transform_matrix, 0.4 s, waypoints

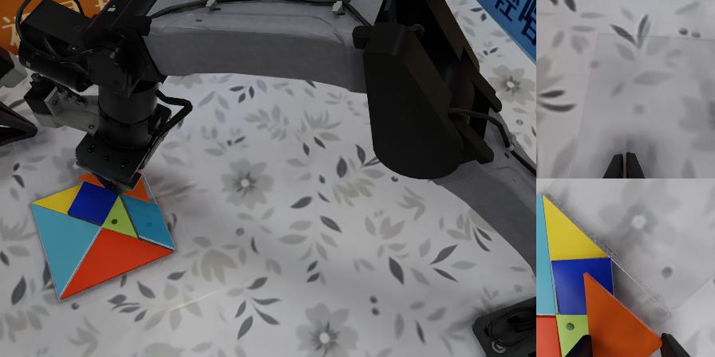R 335 111 46, 14 22 -97, 77 -64 -3, 49. L 466 224 16, 12 -74 -67, -98 -18 1, 4. Camera -77 72 608, 51 -19 -84, -33 -94 1
right matrix: 0.625 0.768 0.138 0.335 0.738 -0.639 0.215 0.111 0.254 -0.032 -0.967 0.046; gripper: 0.049
left matrix: 0.129 -0.984 0.124 0.466 -0.653 -0.178 -0.736 0.224 0.747 0.014 -0.665 0.016; gripper: 0.004

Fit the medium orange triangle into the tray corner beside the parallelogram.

right matrix: 0.631 0.759 0.165 0.342 0.725 -0.651 0.224 0.110 0.277 -0.022 -0.961 0.049; gripper: 0.045
left matrix: 0.141 -0.983 0.116 0.464 -0.666 -0.181 -0.724 0.226 0.733 0.024 -0.680 0.012; gripper: 0.005
